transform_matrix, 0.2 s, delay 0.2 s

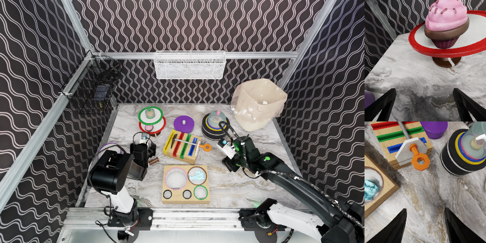R 240 -151 144, 52 31 -80, 69 -70 18, 61. L 372 295 51, 90 19 -40, 11 -97 -23, 92. Camera -130 56 870, 63 1 -77, 1 -100 -1
right matrix: 0.500 0.692 0.521 0.240 0.645 -0.699 0.309 -0.151 0.578 0.181 -0.796 0.144; gripper: 0.061
left matrix: 0.427 0.106 0.898 0.372 -0.160 -0.969 0.191 0.295 0.890 -0.225 -0.397 0.051; gripper: 0.092

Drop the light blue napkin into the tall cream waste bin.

right matrix: 0.379 0.891 0.251 0.198 0.846 -0.444 0.296 -0.096 0.375 0.100 -0.922 0.150; gripper: 0.054
left matrix: 0.427 0.106 0.898 0.372 -0.160 -0.969 0.191 0.295 0.890 -0.225 -0.396 0.052
